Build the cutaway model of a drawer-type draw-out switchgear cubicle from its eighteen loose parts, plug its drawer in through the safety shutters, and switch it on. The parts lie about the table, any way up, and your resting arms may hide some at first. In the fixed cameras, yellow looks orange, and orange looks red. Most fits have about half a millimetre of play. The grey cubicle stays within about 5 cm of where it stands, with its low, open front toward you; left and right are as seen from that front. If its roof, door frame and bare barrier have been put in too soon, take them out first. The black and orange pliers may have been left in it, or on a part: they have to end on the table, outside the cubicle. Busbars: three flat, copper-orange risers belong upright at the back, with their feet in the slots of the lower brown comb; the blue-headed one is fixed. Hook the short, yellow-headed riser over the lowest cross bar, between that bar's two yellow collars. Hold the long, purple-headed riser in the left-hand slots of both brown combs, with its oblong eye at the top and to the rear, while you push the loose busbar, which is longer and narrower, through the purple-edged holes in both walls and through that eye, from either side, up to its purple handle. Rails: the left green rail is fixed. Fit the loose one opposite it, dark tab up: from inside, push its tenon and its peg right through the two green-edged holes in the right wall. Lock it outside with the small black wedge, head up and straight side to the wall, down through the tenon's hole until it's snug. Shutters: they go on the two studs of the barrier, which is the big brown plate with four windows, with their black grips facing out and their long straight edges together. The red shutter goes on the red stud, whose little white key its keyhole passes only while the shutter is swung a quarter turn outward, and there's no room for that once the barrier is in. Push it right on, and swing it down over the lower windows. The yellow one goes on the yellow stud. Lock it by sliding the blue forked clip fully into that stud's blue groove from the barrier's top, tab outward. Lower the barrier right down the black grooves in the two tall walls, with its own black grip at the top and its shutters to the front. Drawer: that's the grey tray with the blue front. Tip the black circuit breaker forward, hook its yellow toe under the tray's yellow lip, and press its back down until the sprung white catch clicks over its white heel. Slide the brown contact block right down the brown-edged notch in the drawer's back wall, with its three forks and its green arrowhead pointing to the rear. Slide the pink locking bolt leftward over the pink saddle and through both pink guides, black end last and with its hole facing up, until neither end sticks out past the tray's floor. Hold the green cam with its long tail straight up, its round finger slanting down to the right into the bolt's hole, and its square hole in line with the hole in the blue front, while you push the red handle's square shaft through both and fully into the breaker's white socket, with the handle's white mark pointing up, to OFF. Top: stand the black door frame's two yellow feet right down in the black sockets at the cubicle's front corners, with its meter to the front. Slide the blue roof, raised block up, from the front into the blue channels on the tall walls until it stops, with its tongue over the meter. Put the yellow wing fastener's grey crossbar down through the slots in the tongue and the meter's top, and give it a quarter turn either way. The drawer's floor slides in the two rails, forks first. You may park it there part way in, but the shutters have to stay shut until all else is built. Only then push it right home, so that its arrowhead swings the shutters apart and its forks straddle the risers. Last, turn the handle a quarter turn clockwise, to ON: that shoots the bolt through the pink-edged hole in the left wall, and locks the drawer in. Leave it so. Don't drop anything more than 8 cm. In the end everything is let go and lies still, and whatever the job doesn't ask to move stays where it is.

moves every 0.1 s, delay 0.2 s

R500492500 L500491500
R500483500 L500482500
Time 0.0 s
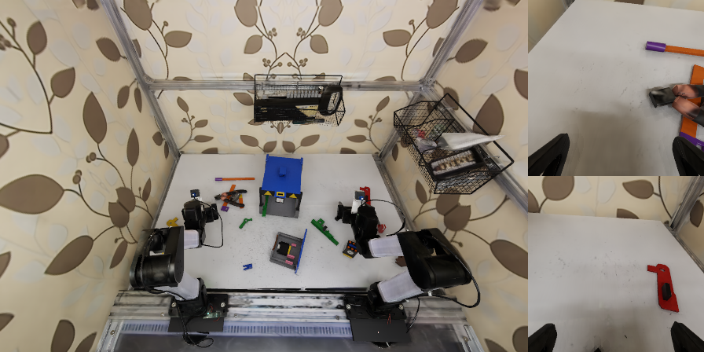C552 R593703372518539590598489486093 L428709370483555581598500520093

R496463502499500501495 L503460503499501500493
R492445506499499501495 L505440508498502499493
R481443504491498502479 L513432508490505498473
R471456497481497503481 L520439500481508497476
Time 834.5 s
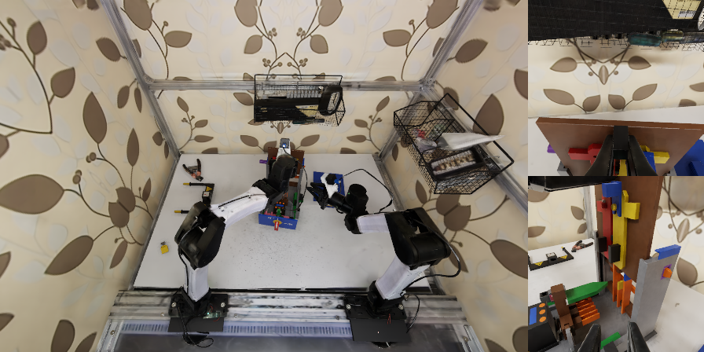C552 R545682380426513566567500574021 L517655397513521597599497487012

L503499500
L503499500
L503499499
L503499499
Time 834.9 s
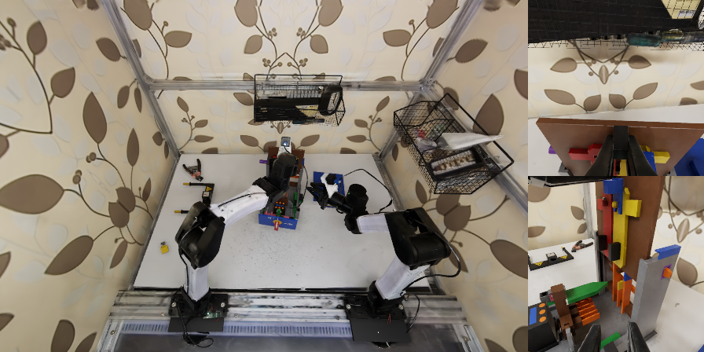C552 R545682380426513566567500574021 L517654398513522597599498487012

L503499499
L503499499
L503499499
L503500499
L502500500
L502501500
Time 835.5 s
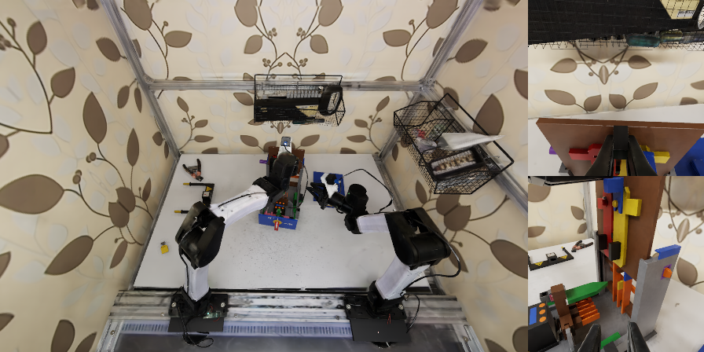C552 R545682380426513566567500574021 L517653398513522597599499487012

hold
hold
hold
hold
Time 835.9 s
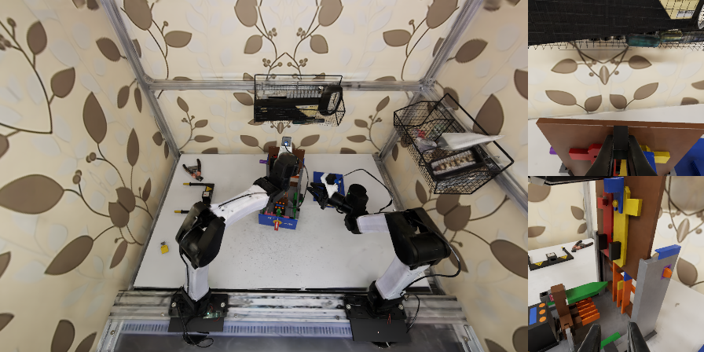C552 R545682380426513566567500574021 L517653398512522597599500488012

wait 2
L502504500498501499509
L504506501496502498500
L504507501495502498500
L503510500493502498500
L502514500492503499500
L502515500491503500500
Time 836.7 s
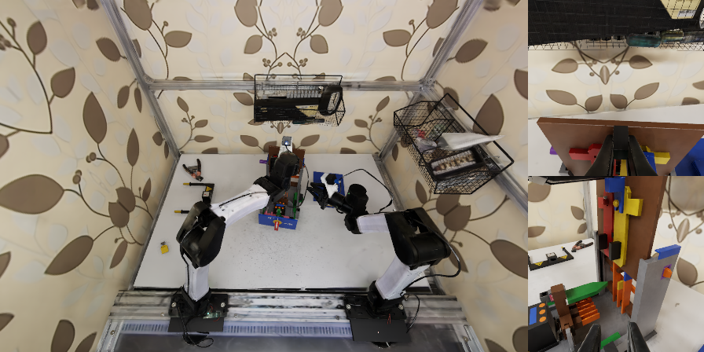C552 R545682380426513566567500574021 L517653398512523597599499488012

L501518500490503501500
L501521500490503501500
L500524500490503502500
L499527500489503502500
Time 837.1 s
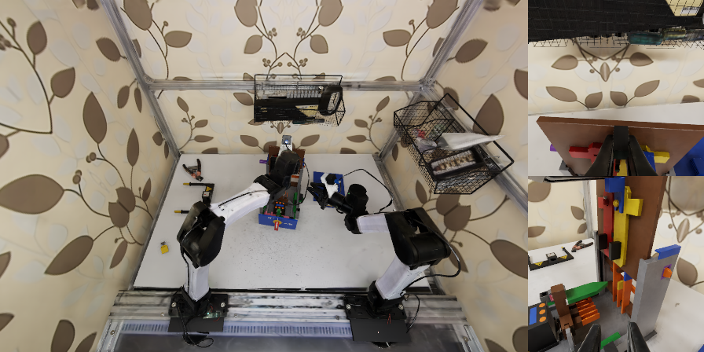C552 R545682380426513566567500574021 L517653398511526596599499489012

L499527500489503503500
L499530499489503503500
L499533499490503503500
L498536499490503503500
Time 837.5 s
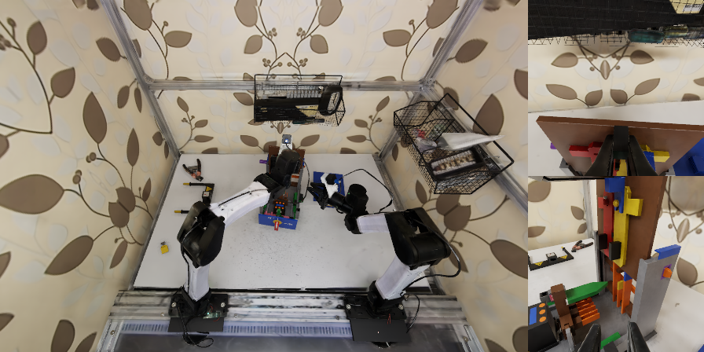C552 R545682380426513566567500574021 L517653398511528595599499489012

L498539499489503504500
L498542498489503504500
L498542498489503504500
L498545498489503504500
L497547498489503504500
L497550498489503504500
L500500500500500500500
hold
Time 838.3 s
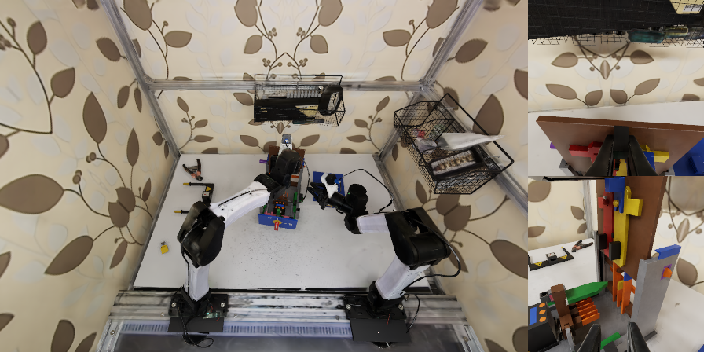C552 R545682380426513566567500574021 L517653398511527596599498489012

hold
L500502500
L500502500
L497502501499499501500
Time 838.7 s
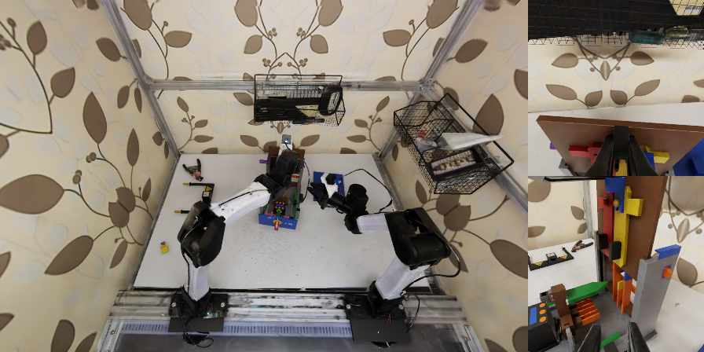C552 R545682380426513566567500574021 L517653398510527596599498490012

L494503502
L492503502499498501500
L492503502
L493503502
L493503502
L493503502
L492503502
L492503502
L493503502
L493503502
L494503501
L496503500
L496503500
L497503500
L497503500
L497503500
L498503500
L498503500
L497503500
L498503500
L498503500
L498503500
L498503500
L498503500
L498503500
L498503500
L498503500
L498503500
L498503500
L500499499500500500500
L501495498501500499500
L503491497502501498500
L503492497
L503492497
L503491498
L503491498
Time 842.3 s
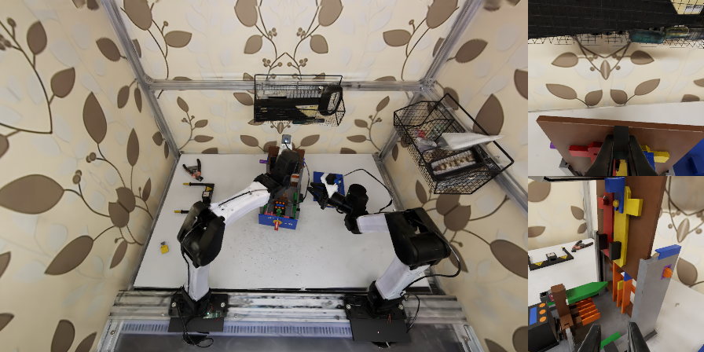C552 R545682380426513566567500574021 L517654398511528596599498490012

L503491497
L503491498
L503491498
L503492498
L503492498
L502492498
L502492499
L501492499
L500492500
L500492500
L500492500
L500493500
L500494500
L500494501
L501496501
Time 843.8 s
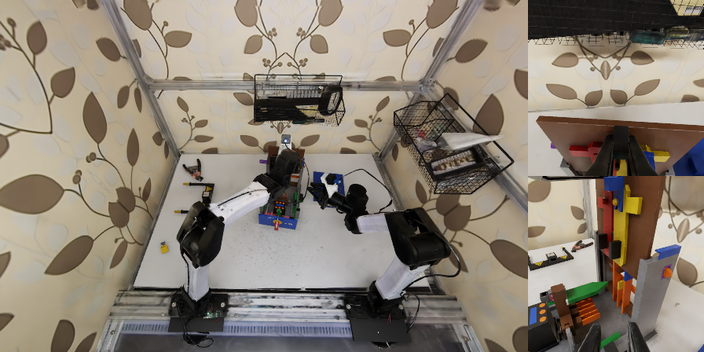C552 R545682380426513566567500574021 L517653398511527596599497489012

L501497501
L501497501
L501497501
L501497501
L501497501
L501497501
L501497501
L501497501
L501497501
L501497501501499499490
L501497501
L500497501
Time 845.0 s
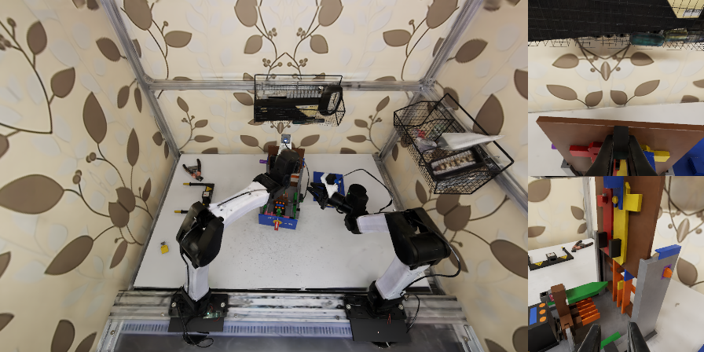C552 R545682380426513566567500574021 L517653398511527596599497489012

L501497501
L501497501
L500497501
L500497501
L501498501
L500498501
L500498501
L500498501
L500498501
L500498501
L502498500501500501490
L504497499502500504490
L504497500501500503490
L503497500
L502498500
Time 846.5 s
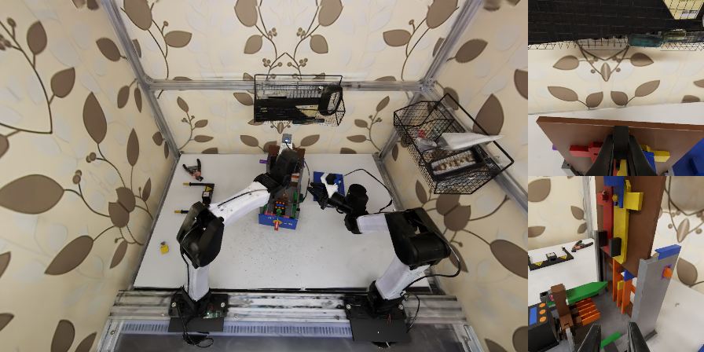C552 R545682380426513566567500574021 L518652398510526596599500489012

L501498500
L501498500
L501498500
L501499500
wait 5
L502501500498501499509
L504504501496502498500
L504505501496502498500
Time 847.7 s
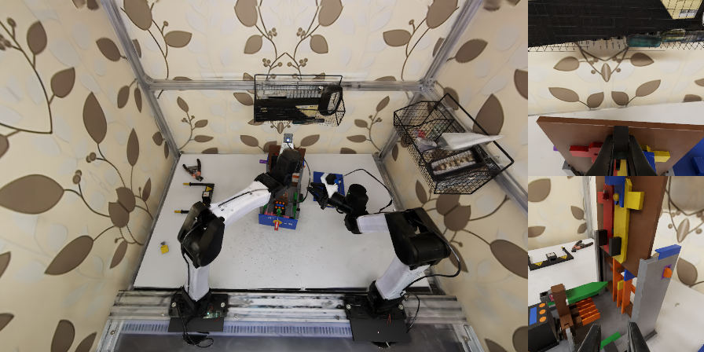C552 R545682380426513566567500574021 L518652398510527596599501490012

L503508500495503499500
L503511499495503499500
L503513499494503500500
L503515498494503501500
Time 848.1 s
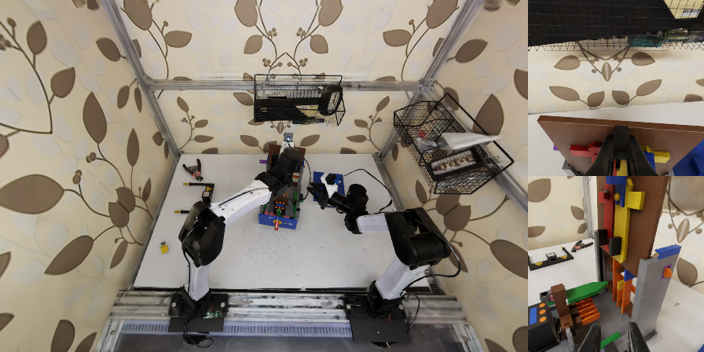C552 R545682380426513566567500574021 L518652398509528596600500491012

L502518498494503501500
L502521498493504502500
L502524497493504502500
L502527497492504503500
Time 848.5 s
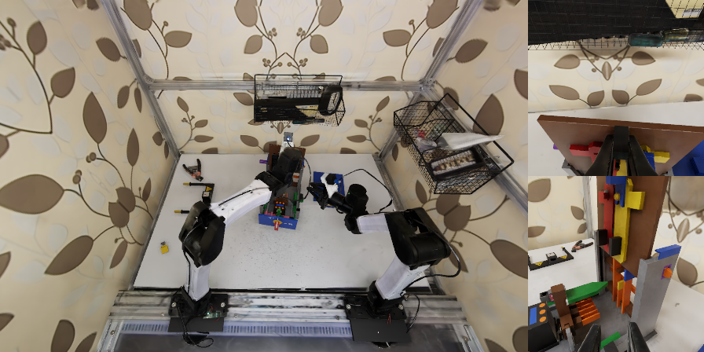C552 R545682380426513566567500574021 L518652398509529595600500491012

L501530497492504504500
L501533496491504504500
L501535496491504504500
L501537496491504504500
L501540496491504504500
L501542496491504504500
L500545496491504504500
L500547496490504505500
L500550496490504505500
L500500500500500500500
hold
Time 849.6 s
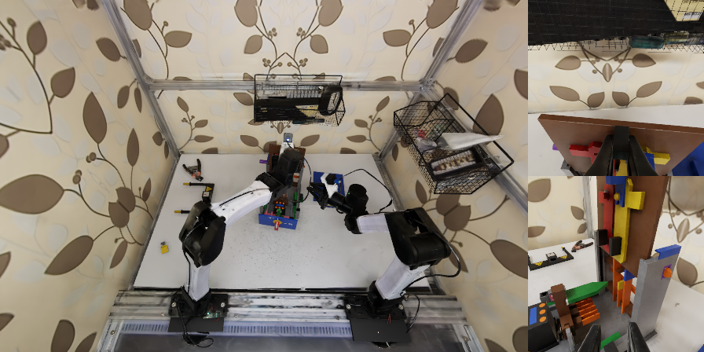C552 R545682380426513566567500574021 L518652398508526596600499492013

hold
L501502500
L501502500
L500505500
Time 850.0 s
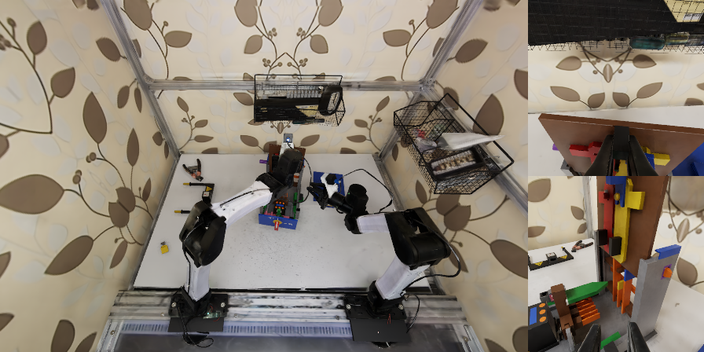C552 R545682380426513566567500574021 L518652398507526596600499493013

L499508500498501502500
L498511500497500503500
L497514500496500503500
L496517500495500504500
L496517500495500504500
L497517500495500504500
L497517500495500504500
L496517500495500504500
L496517500496500504500
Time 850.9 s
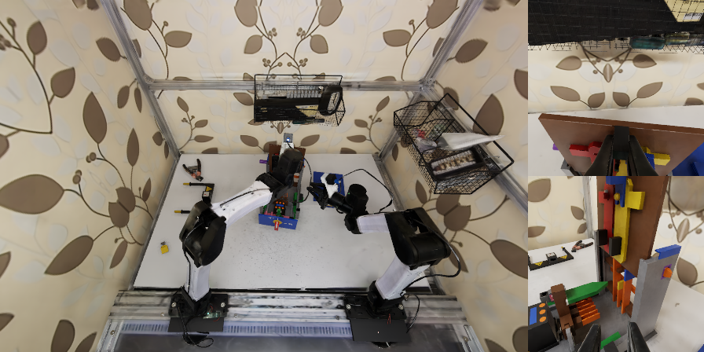C552 R545682380426513566567500574021 L518652398507526596600499493013

L497517500496500504500
L497517500496500504500
L497516500496500504500
L498516499496500504500
L499516499496501504500
L499515499496501504500
L499515499496501504500
L500515498496501504500
L500515498496501504500
L500514498496501503500
L500514498496501503500
L500514498496501503500
L499510498497500503500
L498506498498500502500
L498502498499500501500
L498499498500499500500
L498499498
L498499498
L497499498
L497499498
L497499499
L497499499
L497499499
L497499499
L497500499
L497499499
L497499499
L498498499
L499496499
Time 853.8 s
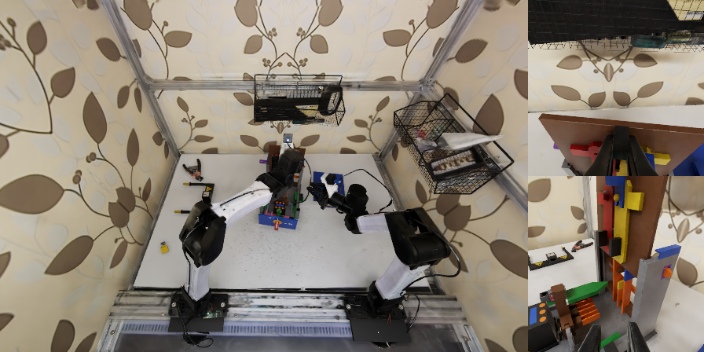C552 R545682380426513566567500574021 L517653398507527596600499493013

L500493500
L500492500
L500491501
L500491501
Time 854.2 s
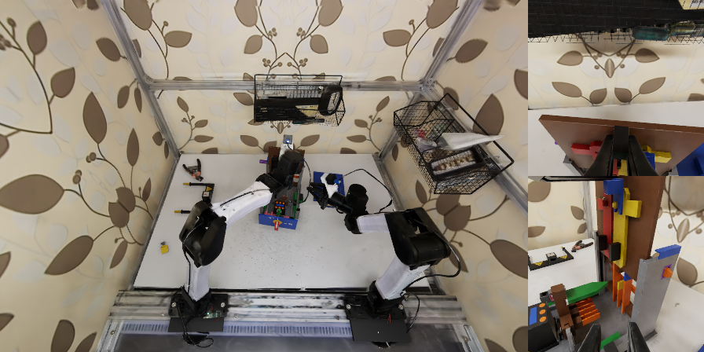C552 R545682380426513566567500574021 L517654398506529596600500493013

L500491501
L500491500
L500491501
L500492501
L500492501
L500492500
L500492500
L500492501
L500492501
L500493501
L500496500501502500500
L500499500500504501500
L501502500500505502500
L502505500499506502500
L502506500499507502500
L503507500498508502500
L503509499498508502500
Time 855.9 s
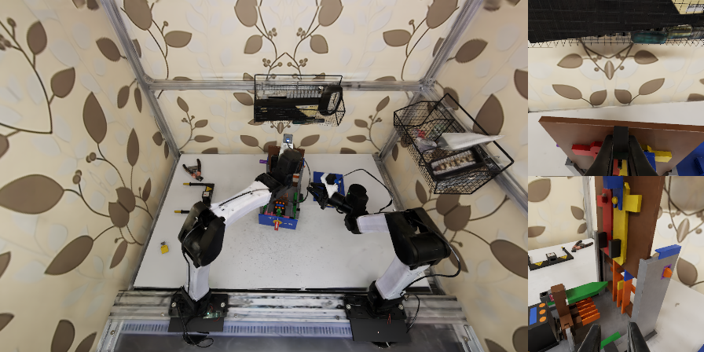C552 R545682380426513566567500574021 L517652398508528596600502492013

L503510499498508502500
L503509499499506502500
L503507500499504501500
L502505500499503500500
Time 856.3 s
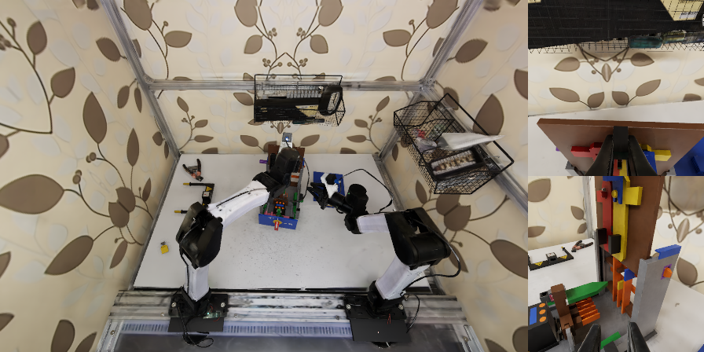C552 R545682380426513566567500574021 L517651398511527596599501488012

L502503500500502500500
L502503500
L502503501
L502503500
L502503500
L502503501
L502503500
L502503500
L502503500
L501504500
L501504500
L501504500
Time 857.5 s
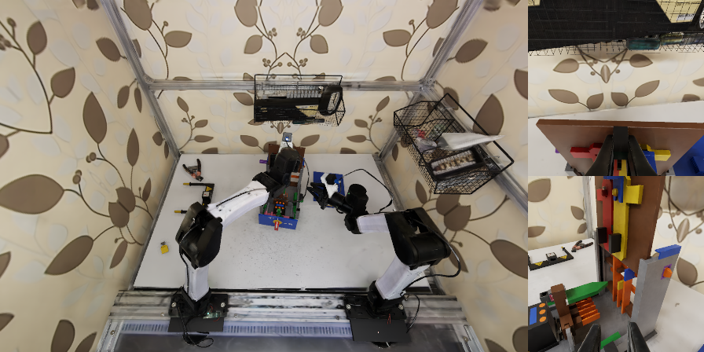C552 R545682380426513566567500574021 L517650398512526596599501488012

L501504500
L501504500
L501503500
L501502500
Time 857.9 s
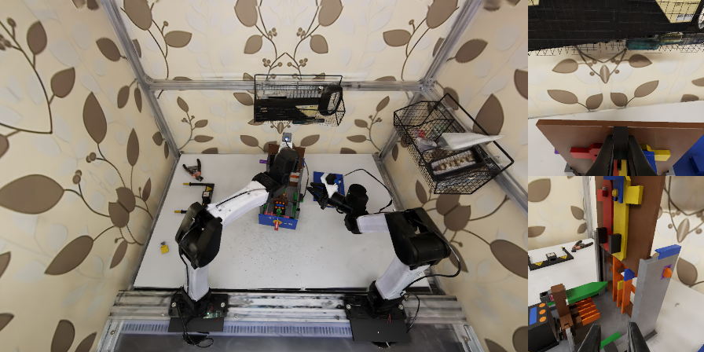C552 R545682380426513566567500574021 L517651398512526596599501487012

L501502500
L501502500
L501502500
L501502500
L500502500
L500502500
hold
L500502500
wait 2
L500505500498500501500
L501508499
L501511499497500502500
L501512499497500503500
L501515499497500503500
L501517499496500503500
L501521498496500504500
L501523498496500504500
L501524498496500504500
L501523499496500504500
L501524499496500504500
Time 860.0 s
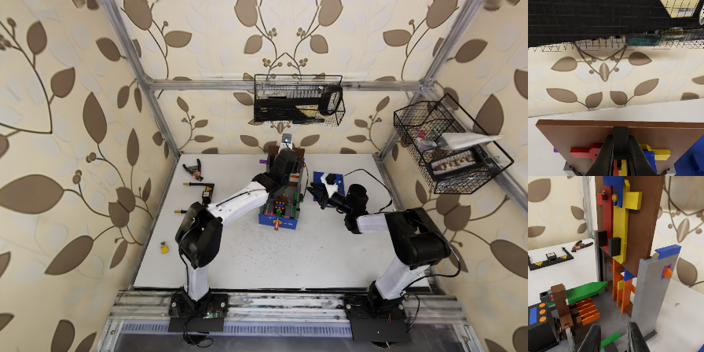C552 R545682380426513566567500574021 L517652398513527595599501486012

L501525499495500505500
L501524499495500505500
L501526499495500505500
L501528499495500505500
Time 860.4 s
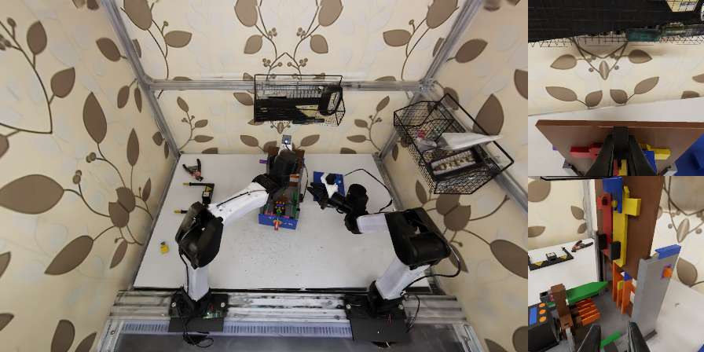C552 R545682380426513566567500574021 L517653398513527595599501486012

L501530499495500505500
L501531499495500505500
L501532499495500505500
L501534499495500505500
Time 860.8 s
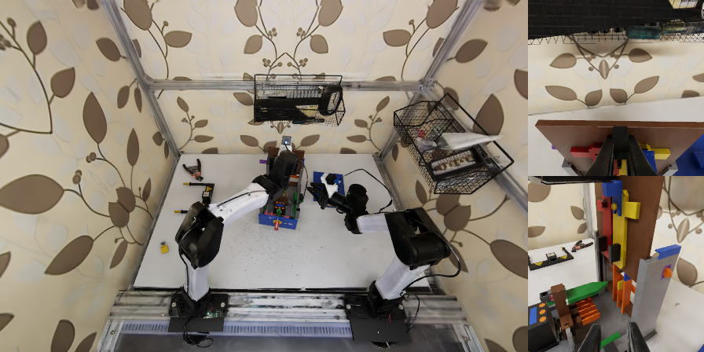C552 R545682380426513566567500574021 L517654397513527595599501486012

L501536499495500505500
L501538499494500506500
L501538499493500506500
L501539498493500507500
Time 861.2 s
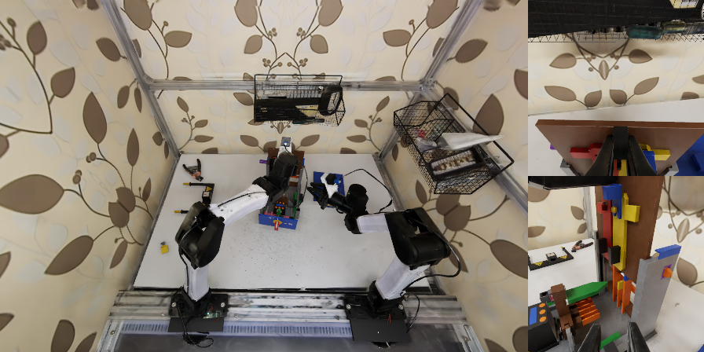C552 R545682380426513566567500574021 L517655398513525596599500487012

L501542498492500507500
L501542498492500507500
L501545498491501508500
L501548498491501508500
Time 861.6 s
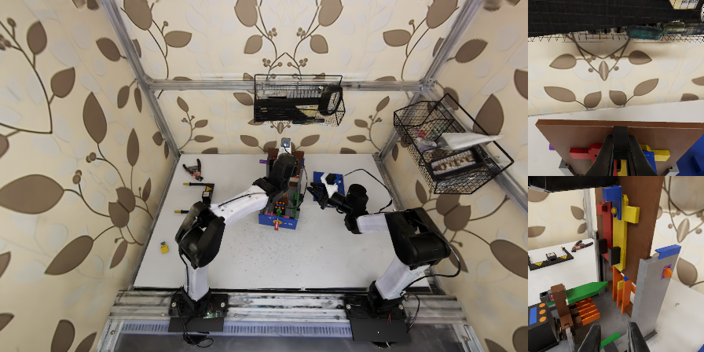C552 R545682380426513566567500574021 L517656398513524596599499487012

L501547498491500508500
L500500500500500500500
hold
hold
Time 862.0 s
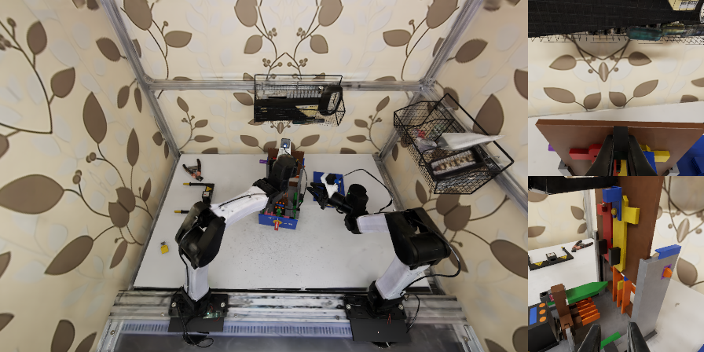C552 R545682380426513566567500574021 L517656398513523596599499487012

L500502500
L502501502
L504500503497499502500
L504500504496499502500
L505501504495499502500
L505505503496499502500
L504512502496500502500
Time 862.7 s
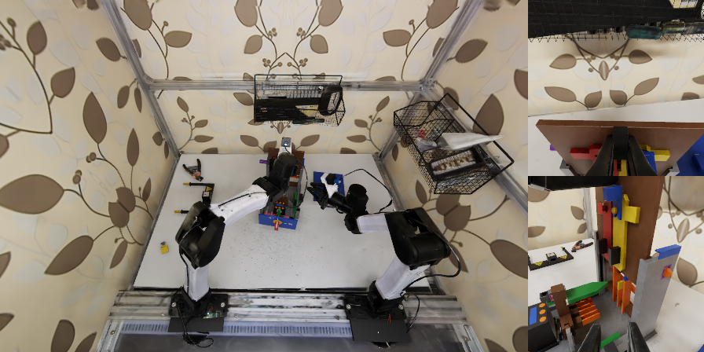C552 R545682380426513566567500574021 L517654398513525596599500487012

L503518502496500502500
L503521501496500503500
L503523501495500503500
L503526501495500503500
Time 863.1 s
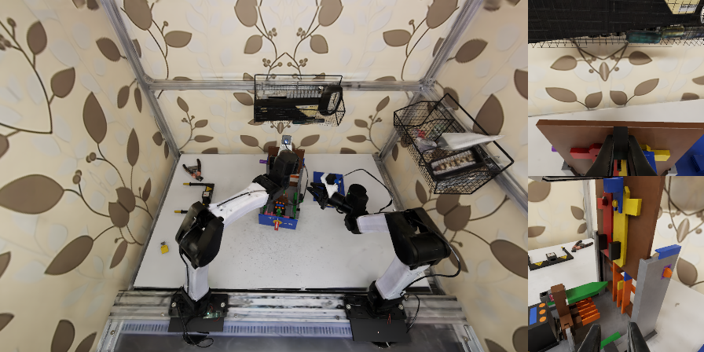C552 R545682380426513566567500574021 L517653398513526596599500487012

L503529501495500504500
L503530500494500504500
L504532500494500504500
L504534500494500504500
L503536500494500505500
L503534500494500504500
L503532500495500504500
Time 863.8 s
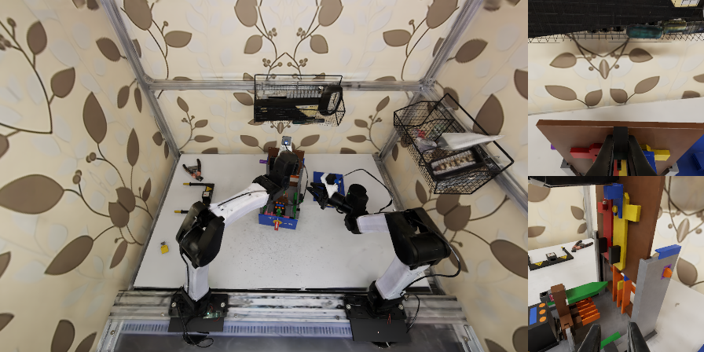C552 R545682380426513566567500574021 L517656398512528595599501487012

L503530500496500504500
L503531500496500503500
L503531501496500503500
L503532501496500503500
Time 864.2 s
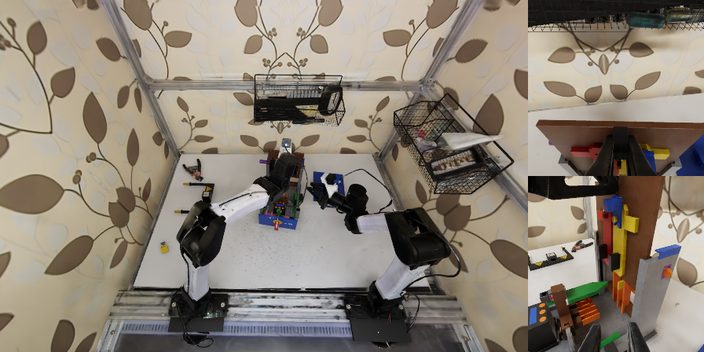C552 R545682380426513566567500574021 L517658398512529595599501487012

L503531501497500503500
L503531501497500503500
L503529501497500503500
L503530501497500503500
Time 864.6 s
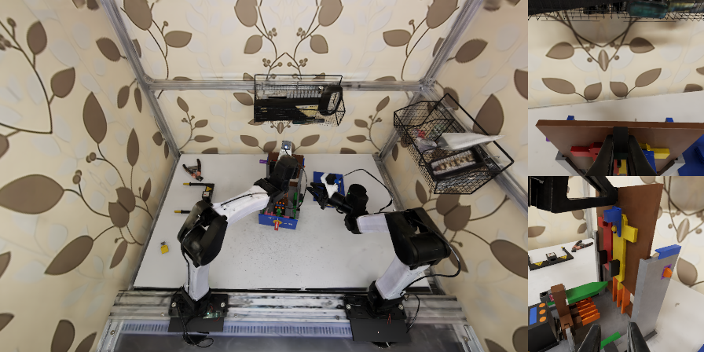C552 R545682380426513566567500574021 L517661398512529595599501487012

L503530501497500503500
L503526500498500503500
L502521500499501504500
L502518500499501504500
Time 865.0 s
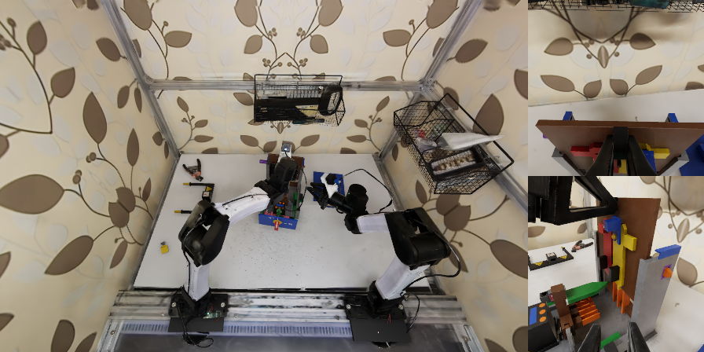C552 R545682380426513566567500574021 L517664398512530595599501487012

L502518500498500504500
L502517500498500504500
L502517500498500504500
L502517500498500504500
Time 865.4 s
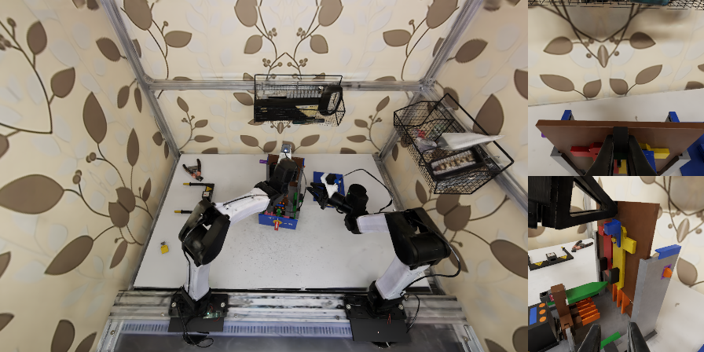C552 R545682380426513566567500574021 L517664398513529595599501487012

L502517500498500504500
L501517500498500504500
L500515500498500503500
L500510500
L500507500
L500506500
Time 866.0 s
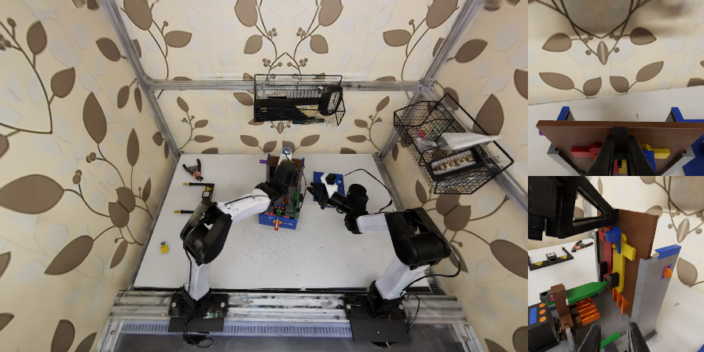C552 R545682380426513566567500574021 L517667398512530595599503487012

L500506500
L500505500
L500505500
L500505500
L500505500
L500505500
L500504500
L500504499
L501504499
L501504499
L500504499
L500500500500500500500
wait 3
L500497499501500499500
L500494499502500498500
L500493499503500497500
L499491499503500497500
L499488498504500496500
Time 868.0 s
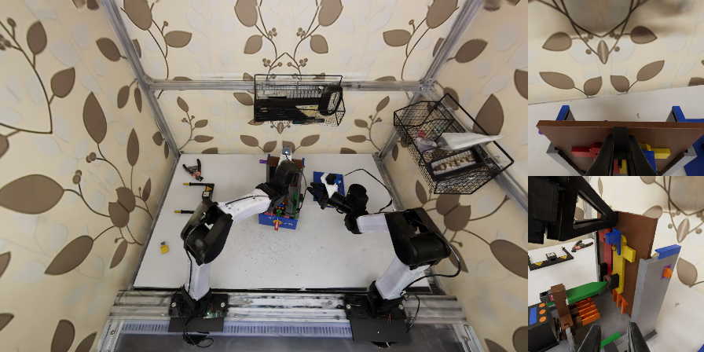C552 R545682380426513566567500574021 L517668398512530595599503487012

L499488499504499496500
L499489499503499497500
L499489500503499497500
L498490500503499497500
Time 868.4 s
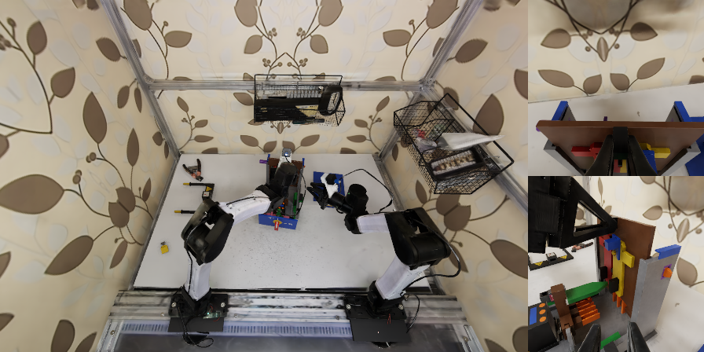C552 R545682380426513566567500574021 L517670398512530595599503487012

L498492500503499497500
L499494500502499498500
L499492499502499498500
L498492499502499498500
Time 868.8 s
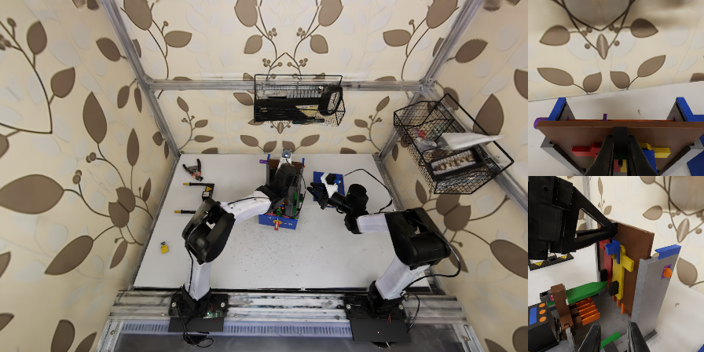C552 R545682380426513566567500574021 L517672398511531594599504487012

L498493499
L498495499501500498500
L498495499
L498495499
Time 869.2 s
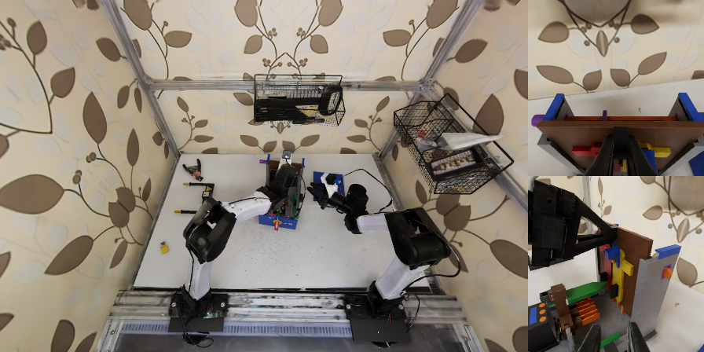C552 R545682380426513566567500574021 L517674398511532594599505486012

L499497498
L499497498
L499497498
L498498499
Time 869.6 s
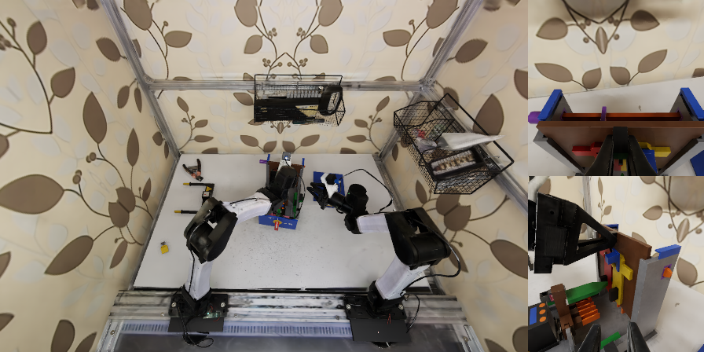C552 R545682380426513566567500574021 L517676398512532594599505486012

L498497499
L498498499
L498498499
L498497499
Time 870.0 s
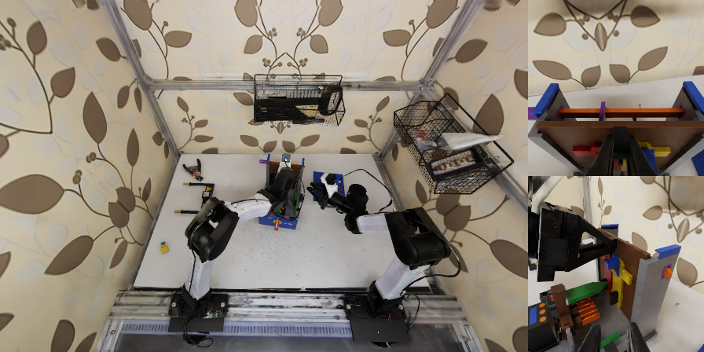C552 R545682380426513566567500574021 L517678398512532594599505486012

L498497499
L498497499502499498500
L498498499
L498501499
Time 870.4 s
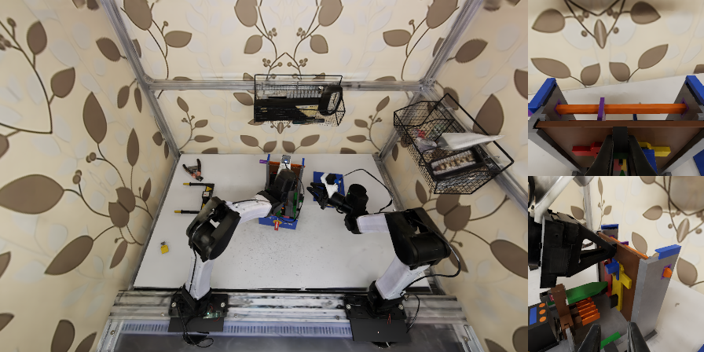C552 R545682380426513566567500574021 L517679398512532594599504486012

L498504499
L498504499
L498507498
L498509498
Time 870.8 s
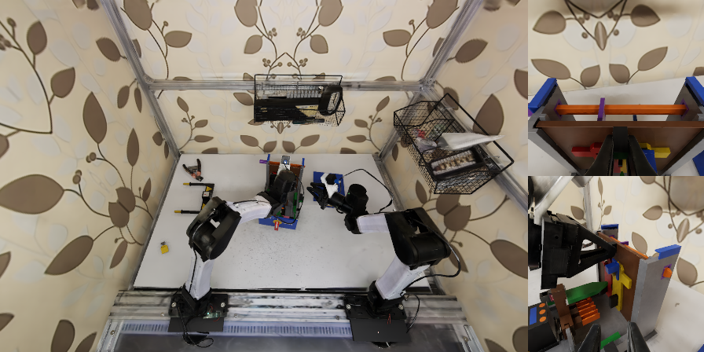C552 R545682380426513566567500574021 L517679398512530595599503486012

L498509498
L498509498
L498506498
L498503499499499500500
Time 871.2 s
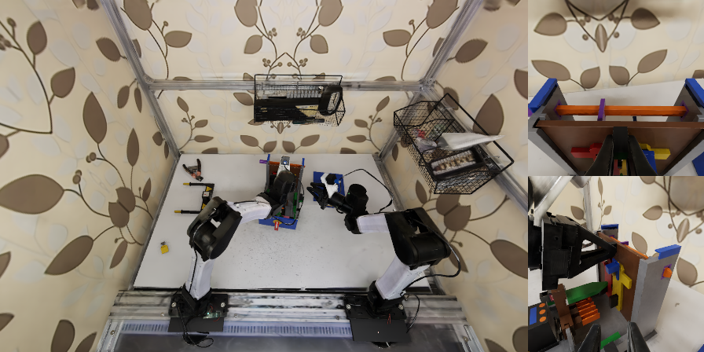C552 R545682380426513566567500574021 L517679398512528595599502487012

L498502499
L498503499
L498503499
L498503499
L498503499
L498503499
L498503499
L498503499
L498502499
L498502499
L498502499
L498502499
L498502499
L498502499
L499502499
L499502499
L499502499
L499502499
L499502499
L499502499
hold
L501499500500500500514
L503497501500501499511
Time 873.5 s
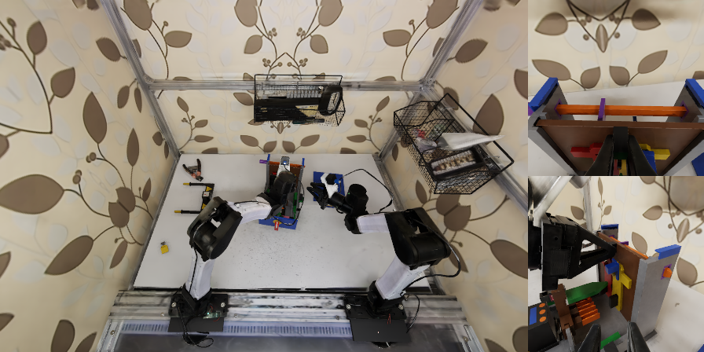C552 R545682380426513566567500574021 L517679398512528595599502487012

L504491503502501497505
L508475507507501493500
L507471505509501492500
L504473502509500492500
